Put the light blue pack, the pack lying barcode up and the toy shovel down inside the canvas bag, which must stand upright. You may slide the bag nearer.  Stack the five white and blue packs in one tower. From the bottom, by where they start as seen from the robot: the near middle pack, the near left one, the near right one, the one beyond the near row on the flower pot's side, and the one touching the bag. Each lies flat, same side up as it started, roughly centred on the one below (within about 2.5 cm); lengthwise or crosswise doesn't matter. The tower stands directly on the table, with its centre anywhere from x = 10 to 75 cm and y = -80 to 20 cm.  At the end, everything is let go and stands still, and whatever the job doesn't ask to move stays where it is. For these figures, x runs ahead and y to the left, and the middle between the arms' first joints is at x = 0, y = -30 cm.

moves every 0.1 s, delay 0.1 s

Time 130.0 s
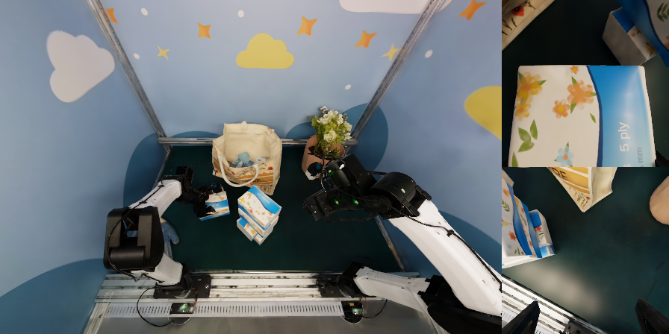C550 R556628320479589540586498550094 L458671337558580514533492406080

L481431482497479500490
L490426490498479500490
L502426495499480500490
L508427497499480499490
L517431497500481499490
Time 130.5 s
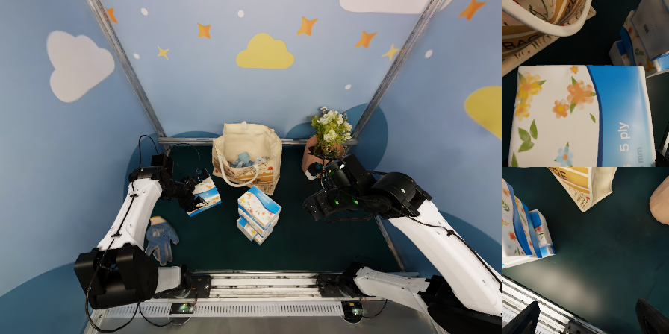C550 R556628320479589540586498550094 L455646336553580528553494415081

L521432497500482499490
L528435498502482499490
L532438499502481499490
L540448498502481499490
L545454499502481499490
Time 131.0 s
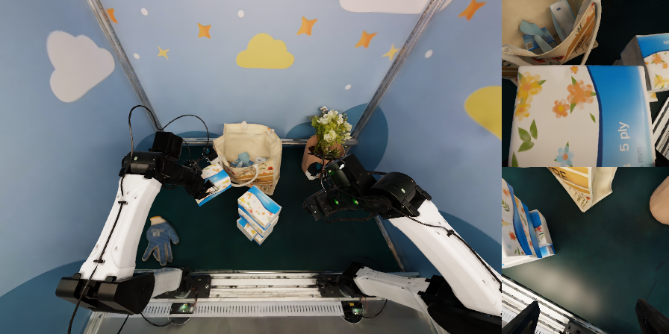C550 R556628320479589540586498550094 L470621335549579537564497423081

L542470500501482499490
L537481503500483500490
L532488504501484500490
L520487508503486500490
L522487504505489499490
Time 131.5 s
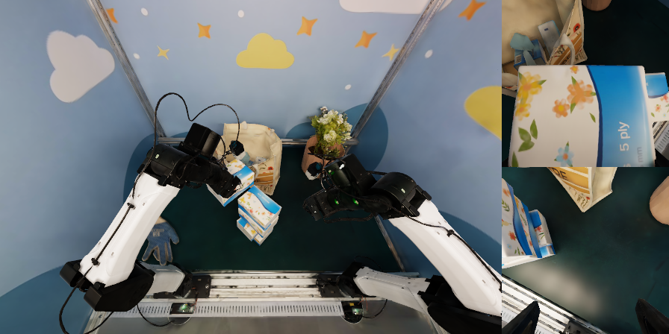C550 R556628320479589540586498550094 L490616331543582538571495429080

L526487501506491498490
L534488497506493498490
L529488501506494497490
L528490502507493496490
L530492500508494496490
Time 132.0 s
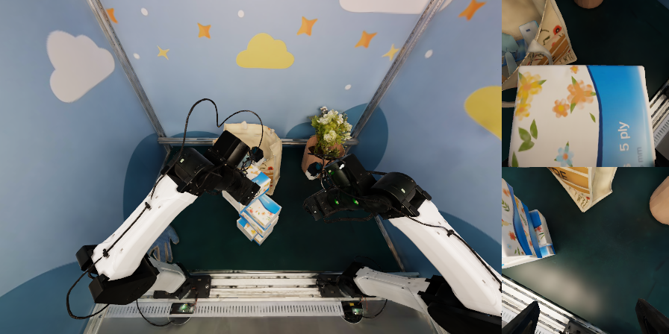C550 R556628320479589540586498550094 L501617326541584537572496430080

L535492497509496495490
L530502499508498495490
L521512505507498495490
L511516509506497496490
L505508510508497494490
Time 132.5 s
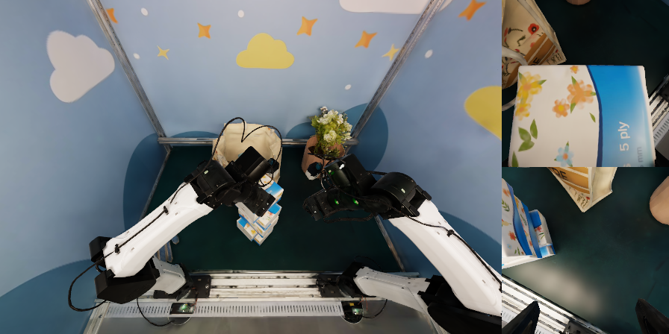C550 R556628320479589540586498550094 L510626321538586535570498428080

L503497509509497492490
L500498505507497494490
L500497505506497496490
L499496505505498497490
L499494504504498497490
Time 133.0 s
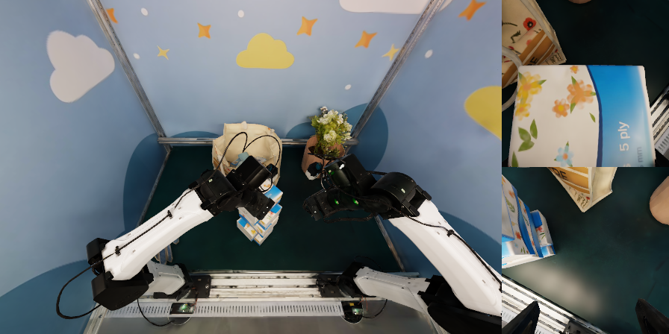C550 R556628320479589540586498550094 L511629322541583538570498429081

L498494504504498497490
L498493504504498497515
L498493504504498497515
L498493504504498498510
L499491504504498497500
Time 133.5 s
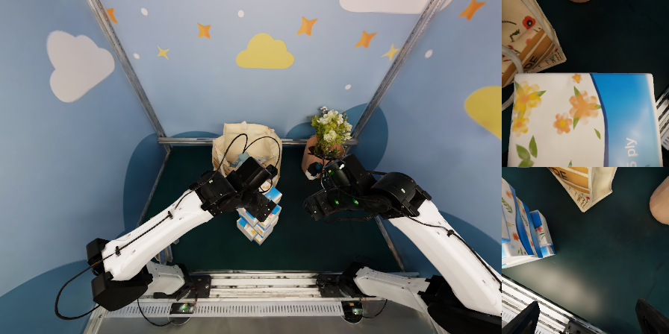C550 R556628320479589540586498550094 L510629322541583539570498429094

L497483502503498499500
L494479499500498501500
L494470498
L494467498498499503500
L490470494497500505500
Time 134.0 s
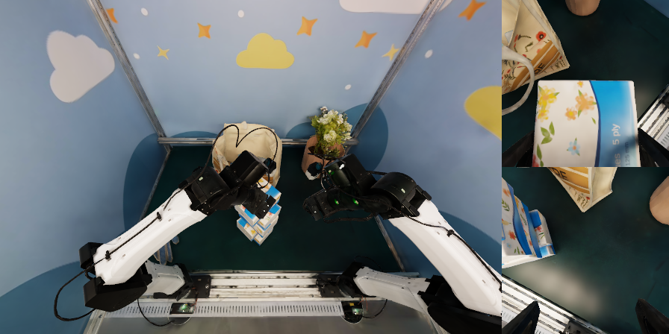C550 R556628320479589540586498550094 L510617322544579543571498430094

L485473489496500506500
L476480496497498505500
L470486506498495503500
L464498517497492504500
L462503522497491503500
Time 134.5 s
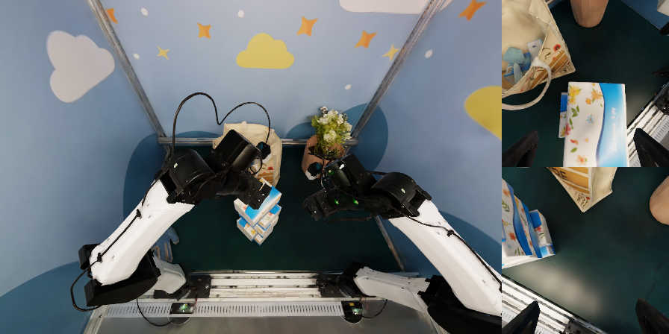C550 R556628320479589540586498550094 L501607324541579546576498435094

L464502522498492501500
L465502520499493500500
L466505518499494500500
L468506519500494500500
L471508521500495500500
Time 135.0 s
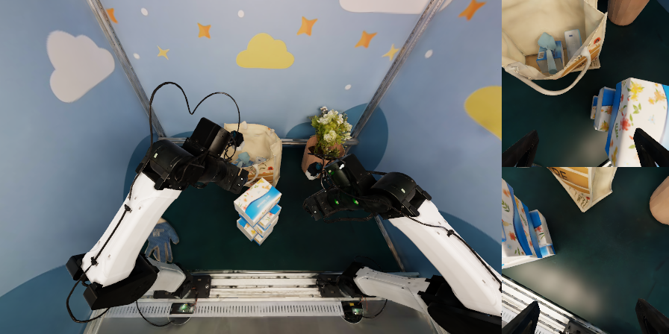C550 R556628320479589540586498550094 L484608334531580552586499450094

L475508521500496500500
L480508519500497500500
L485507515501499500500
L492505511501500499500
L494503508
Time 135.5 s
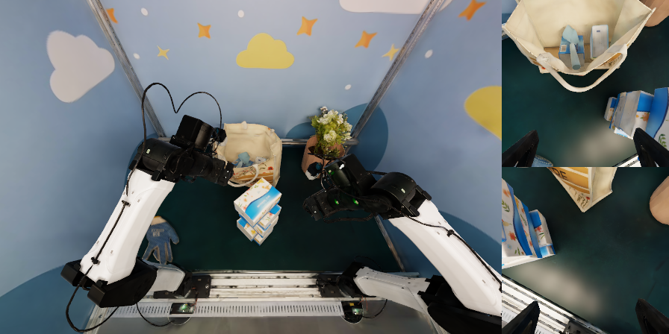C550 R556628320479589540586498550094 L474612341525581554591499459094

L495501507501501499500
L494502507
L495503506500501499500
L496503505500501499500
L496503505500501499500
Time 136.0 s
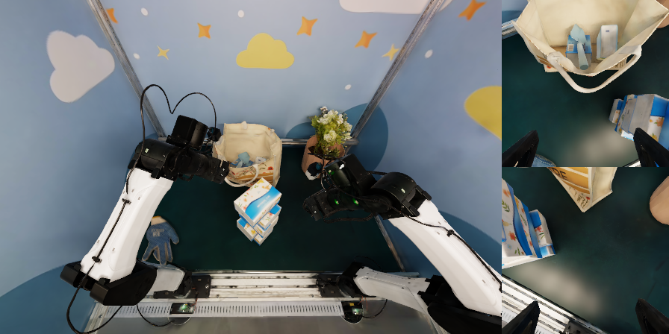C550 R556628320479589540586498550094 L470614343523581554592499462094

L496502505501501499500
L497502504
L500500503
L502499502
L503498501
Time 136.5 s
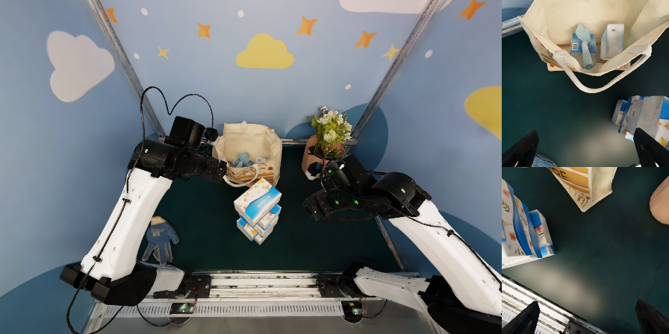C550 R556628320479589540586498550094 L469615345522581555593499463094

L503499501
L502499500
L502499500
hold
hold
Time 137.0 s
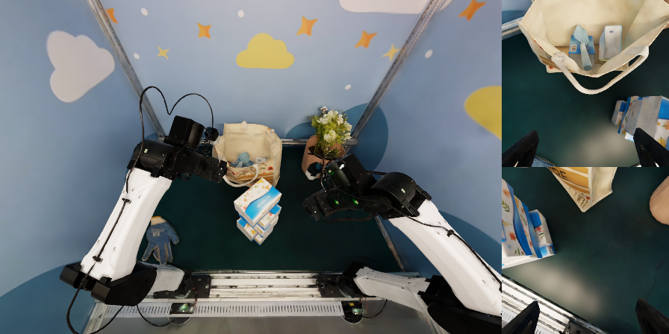C550 R556628320479589540586498550094 L469614345524580555592499461094

hold
hold
hold
hold
hold
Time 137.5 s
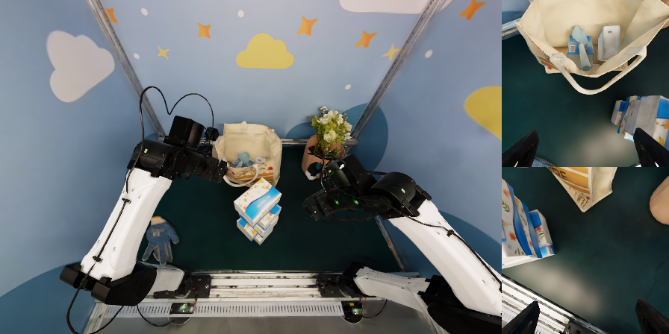C550 R556628320479589540586498550094 L469614345525580555592499461094

hold
hold
hold
hold
hold
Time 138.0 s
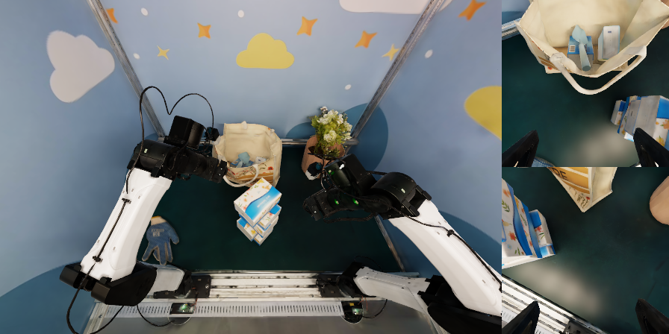C550 R556628320479589540586498550094 L469614345525580555592499461094

hold
hold
hold
hold
hold
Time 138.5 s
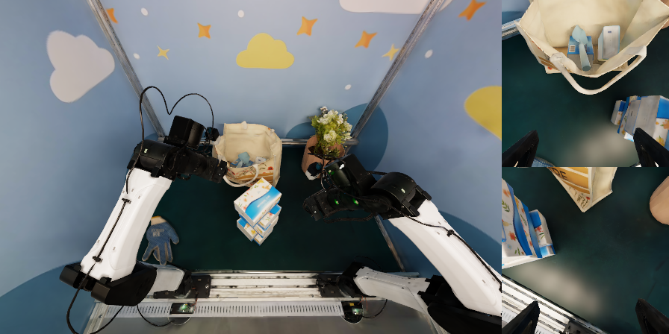C550 R556628320479589540586498550094 L469614345525580555592499461094

done
